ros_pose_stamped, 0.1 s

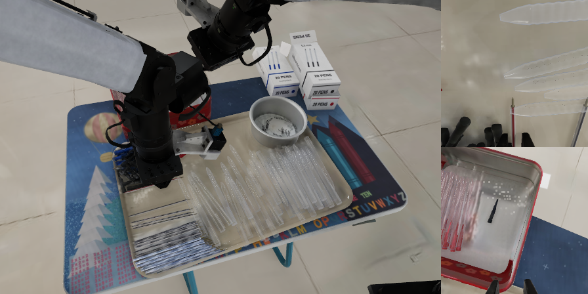R 424 23 132, 43 31 -85, 58 -82 0, 22. L 238 110 16, 0 1 -100, -97 -26 0, 13. Camera -72 42 491, 63 -7 -78, -7 -100 4
right_pose: {position: {x: 0.4235, y: 0.0234, z: 0.1320}, orientation: {x: -0.916, y: -0.291, z: -0.262, w: 0.084}}
right_gripper: {position: 0.0220}
left_pose: {position: {x: 0.2381, y: 0.1102, z: 0.0162}, orientation: {x: -0.794, y: 0.608, z: 0.002, w: 0.002}}
left_gripper: {position: 0.0131}

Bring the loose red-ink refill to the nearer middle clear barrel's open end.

right_gripper: {position: 0.0224}
left_pose: {position: {x: 0.2374, y: 0.1118, z: 0.0161}, orientation: {x: -0.794, y: 0.608, z: 0.007, w: 0.003}}
left_gripper: {position: 0.0000}
